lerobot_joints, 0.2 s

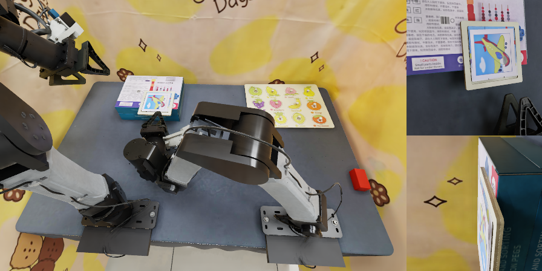R joints 76 131 60 62 72 97, 268 164 94, 100 7 -5, -5 -2 -100, 41. L joints 31 87 90 -84 33 28, 285 306 246, 39 -40 -83, -8 -91 40, 91. Camera -88 3 558, 54 4 -84, 5 -100 -1
{"right_j1.pos": 75.7, "right_j2.pos": 130.7, "right_j3.pos": 60.4, "right_j4.pos": 61.7, "right_j5.pos": 71.5, "right_j6.pos": 97.0, "right_grip.pos": 45, "left_j1.pos": 31.2, "left_j2.pos": 86.8, "left_j3.pos": 89.5, "left_j4.pos": -84.4, "left_j5.pos": 32.7, "left_j6.pos": 28.2, "left_grip.pos": 99}

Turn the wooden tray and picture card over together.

{"right_j1.pos": 76.5, "right_j2.pos": 135.3, "right_j3.pos": 65.4, "right_j4.pos": 63.3, "right_j5.pos": 74.5, "right_j6.pos": 94.6, "right_grip.pos": 43, "left_j1.pos": 33.9, "left_j2.pos": 87.8, "left_j3.pos": 91.8, "left_j4.pos": -86.8, "left_j5.pos": 35.4, "left_j6.pos": 26.2, "left_grip.pos": 100}
